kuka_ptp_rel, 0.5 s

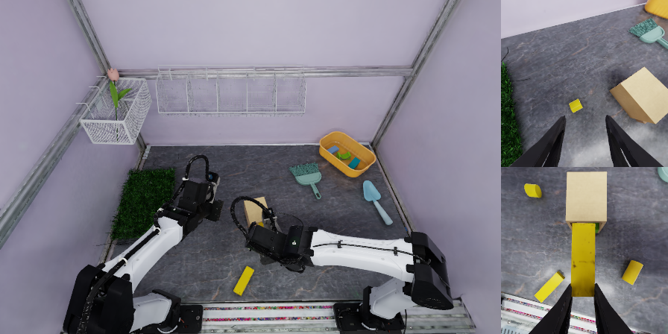R joints 71 90 68 -50 23 52, 177 -7 126, 46 13 -88, 24 -97 -2, 28. L joints -20 72 45 -19 0 0, 332 180 138, 65 -24 -72, -35 -94 -1, 53. Camera -126 59 878, 64 -1 -77, -1 -100 0

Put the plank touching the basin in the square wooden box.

R: PTP_REL {A1 -0.67, A2 5.78, A3 -5.28, A4 9.23, A5 -0.56, A6 -1.85}
R: GRIP(17.2)
L: GRIP(54.5)
